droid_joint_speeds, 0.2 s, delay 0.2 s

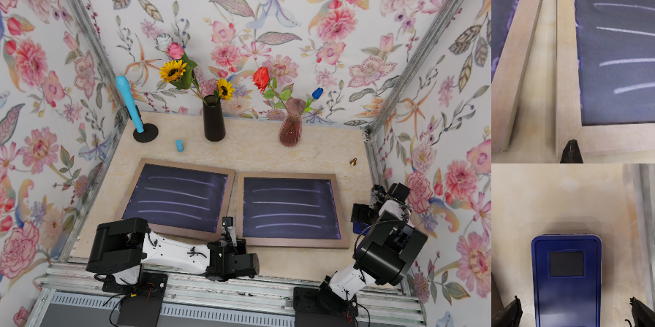R joints -33 95 52 -30 -7 -22, 288 -473 37, 30 -6 -95, -18 -98 1, 89. L joints -83 97 51 -24 -45 -82, 159 -6 65, 73 -13 -67, 2 -98 22, 0. Camera -145 -48 976, 56 3 -83, 9 -100 2

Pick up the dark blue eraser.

[0.00, 0.01, -0.01, 0.01, 0.00, 0.00, 0.05, 0.00, 0.00, 0.00, 0.00, 0.00, 0.00, 1.00]
